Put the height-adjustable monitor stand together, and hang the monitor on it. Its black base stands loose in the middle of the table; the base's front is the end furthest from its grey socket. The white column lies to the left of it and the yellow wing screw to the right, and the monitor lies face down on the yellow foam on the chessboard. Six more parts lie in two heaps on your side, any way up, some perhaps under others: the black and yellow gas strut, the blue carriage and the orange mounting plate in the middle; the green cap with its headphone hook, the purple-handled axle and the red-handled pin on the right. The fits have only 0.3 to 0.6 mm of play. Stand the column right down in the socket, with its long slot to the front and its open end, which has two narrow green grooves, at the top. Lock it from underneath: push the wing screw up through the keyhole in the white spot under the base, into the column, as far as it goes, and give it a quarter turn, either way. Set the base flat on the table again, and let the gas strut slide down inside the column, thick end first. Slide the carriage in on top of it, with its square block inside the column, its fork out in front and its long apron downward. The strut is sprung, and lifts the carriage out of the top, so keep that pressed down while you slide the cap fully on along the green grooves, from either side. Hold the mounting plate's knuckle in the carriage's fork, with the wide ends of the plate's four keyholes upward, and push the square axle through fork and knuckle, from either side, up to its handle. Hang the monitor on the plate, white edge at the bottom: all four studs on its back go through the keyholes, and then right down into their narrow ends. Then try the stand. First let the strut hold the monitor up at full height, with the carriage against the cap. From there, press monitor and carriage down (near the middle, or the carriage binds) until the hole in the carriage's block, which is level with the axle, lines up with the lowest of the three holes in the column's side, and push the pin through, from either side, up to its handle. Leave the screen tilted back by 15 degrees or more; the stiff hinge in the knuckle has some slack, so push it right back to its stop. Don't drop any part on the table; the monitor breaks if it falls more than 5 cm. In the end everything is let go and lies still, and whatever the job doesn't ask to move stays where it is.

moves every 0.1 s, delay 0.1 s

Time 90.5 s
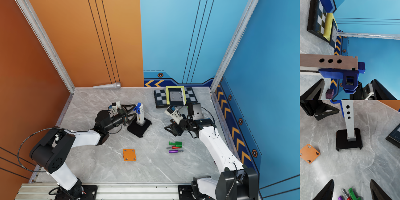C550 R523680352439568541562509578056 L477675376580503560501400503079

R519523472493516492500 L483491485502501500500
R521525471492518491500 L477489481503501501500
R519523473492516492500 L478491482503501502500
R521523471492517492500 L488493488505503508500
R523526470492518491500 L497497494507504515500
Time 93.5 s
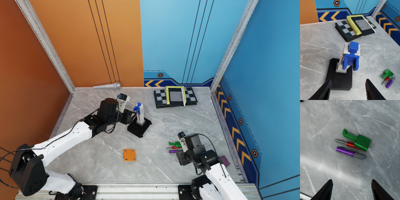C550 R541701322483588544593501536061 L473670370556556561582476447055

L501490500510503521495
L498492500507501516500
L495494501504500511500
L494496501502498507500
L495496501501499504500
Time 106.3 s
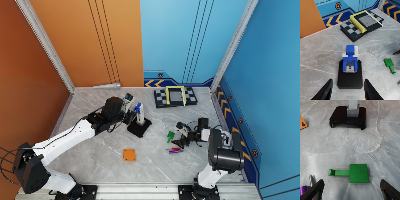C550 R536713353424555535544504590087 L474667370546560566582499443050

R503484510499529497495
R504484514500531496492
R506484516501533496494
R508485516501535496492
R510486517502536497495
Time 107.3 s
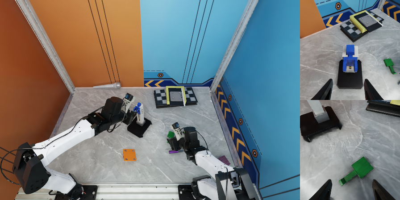C550 R530709349458565564586506550063 L474667370546560566582499443050

R515485515507539499494
R515486513507539499492
R514486513507539499494
R513486513507539499492
R511484514509539500494
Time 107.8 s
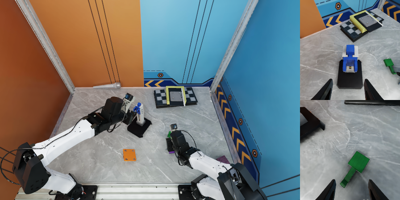C550 R529711349487569572599502516050 L474667370546560566582499443050

R509484514510536500492
R508485513510532500495
R507484512510527500500
R505484511510523500494
R503486511509521500494
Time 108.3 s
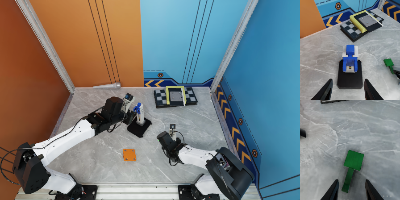C550 R528713350511569571599500485040 L474667370546560566582499443050

R502487511509519499500
R501488510509518499500
R502485510509514499500
R503484509510510499500
R504482510510508499500
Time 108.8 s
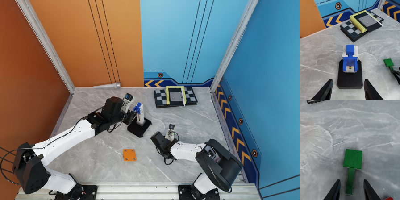C550 R527715350522570568596499471036 L474667370546560566582499443050

R503482510510506499500
R502482510509505498500
R502482510509504498500
R501484510509504498500
R502488507507503499500
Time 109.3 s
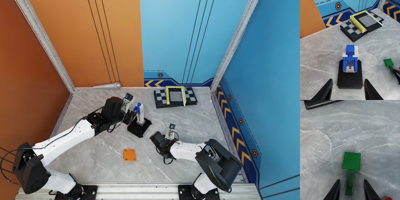C550 R527714351524568569595500468036 L474667370546560566582499443050

R502491505505502499500
R501494504503501500500
R500495503
R499497502
R499498501
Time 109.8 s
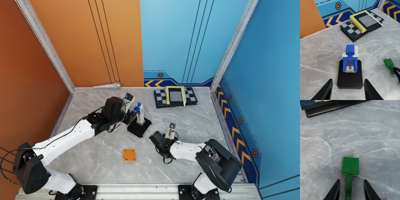C550 R528711353527564572594499465036 L474667370546560566582499443050

hold
hold
hold
hold
hold
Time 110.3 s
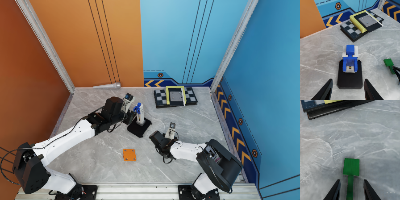C550 R527711353527563572594501465036 L474667370546560566582499443050

hold
R498507499501505501500 L506497508506500495495
R497513499502509503500 L512494515511500492495
R497513499502509502500 L511496514511501492500
R499517498500507500500 L510504513509501494494
R499516499500504499500 L509511512507501496494
R499516500 L507516511505500497500
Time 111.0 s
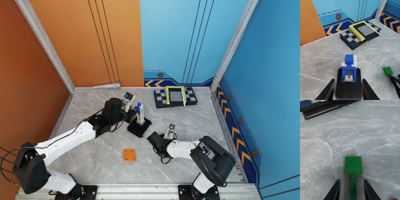C550 R526713353529563571591504459036 L476665373550551571582498443043

R500516499 L506519510
R501514499 L505519509
R502514498 L504517508
R504516496499501497500 L503518507
R506515495498501496500 L502517505
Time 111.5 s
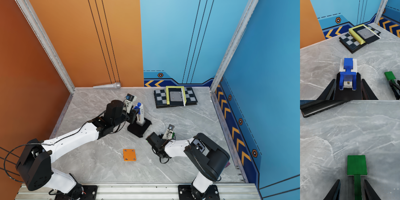C550 R525717355530563572591505458036 L478668375552545573582498443040

R508516494497501496500 L502518505
R508516493497500496500 L502519506
R508515493498500496500 L501518506
R509514493497501496500 L501518504498501503500
R508512493497501496500 L500515503498501503500
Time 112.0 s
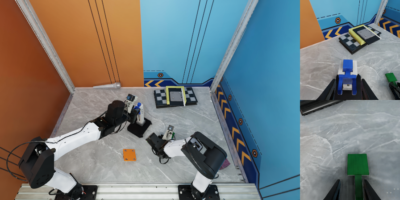C550 R525719355530563572591505458036 L479670377552544573582498443040

R508511494497501496500 L500514502
R508510494497500496500 L500514502
R507510494497500496500 L500514502
R507509494498500496500 L500512502
R505506496 L500508501
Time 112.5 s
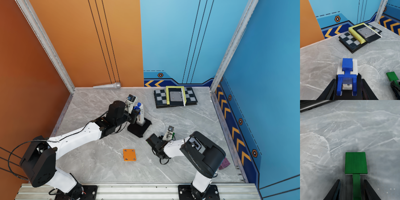C550 R525720354530564571591504458036 L480671377551546573582499443040

R503503498 L499504500
hold
hold
hold
hold
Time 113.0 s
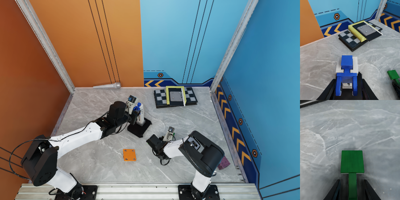C550 R527722353532564570591501458036 L480673377551547572582499442040

R500500499500500500464 L500499500500499499483
R500500499500500500463 L500500500500500499483
R500500499499500500485 L500500500500499500491
R499500499499500500488 L500500500500500500494
R499500499499500500488 L500500500500500500494
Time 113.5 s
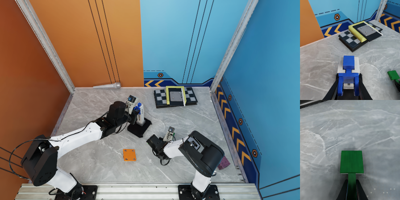C550 R527722353532563570590501457012 L480673377551547572582499442029

R499500500499500500488 L500500500500500500494
R500500500 L500500500500500500504
hold
hold
hold
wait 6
